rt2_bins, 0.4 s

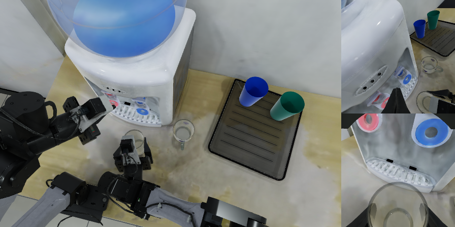R 196 168 74, 90 27 -35, 31 -95 5, 67. L 221 202 298, 71 -55 -45, -70 -64 -32, 0. Camera 58 14 806, 34 8 -94, 22 -97 0

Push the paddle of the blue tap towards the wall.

0 122 108 130 127 132 137 130 128 128 128 128 128 128 255
